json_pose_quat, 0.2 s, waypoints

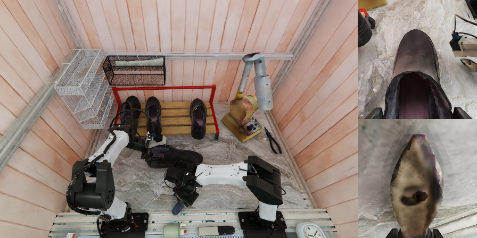R 76 50 25, -23 16 -96, -64 -76 3, 33. L 265 144 166, 0 -84 -54, -100 1 -1, 68. Camera -120 78 871, 64 -2 -77, -1 -100 1
{"right": {"position": [0.076, 0.050, 0.025], "rotation": [0.035, -0.929, 0.341, 0.138], "gripper": 0.033}, "left": {"position": [0.265, 0.144, 0.166], "rotation": [0.337, 0.618, -0.625, 0.338], "gripper": 0.068}}

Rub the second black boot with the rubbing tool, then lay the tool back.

{"right": {"position": [0.083, 0.059, 0.018], "rotation": [0.053, -0.928, 0.344, 0.134], "gripper": 0.000}, "left": {"position": [0.265, 0.143, 0.164], "rotation": [0.334, 0.616, -0.628, 0.339], "gripper": 0.028}}
